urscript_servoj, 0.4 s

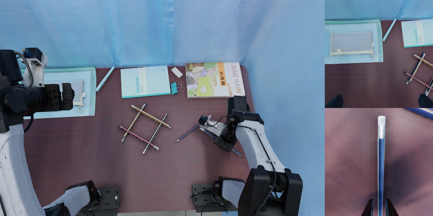R joints -9 78 39 -52 0 -62, 190 -259 27, -1 0 -100, 80 -61 -1, 18. L joints 12 76 99 -84 7 10, 273 267 313, 50 -1 -87, -1 -100 1, 95. Camera 15 -13 867, 35 -2 -93, -4 -100 1
servoj([-0.1536, 1.3549, 0.6859, -0.9097, 0.0012, -1.0786]) # right
rq_move(207) # right
servoj([0.2132, 1.3200, 1.7192, -1.4624, 0.1254, 0.1790]) # left
rq_move(0) # left

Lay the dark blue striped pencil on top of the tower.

servoj([-0.1512, 1.3878, 0.6478, -0.8332, 0.0063, -1.0736]) # right
rq_move(206) # right
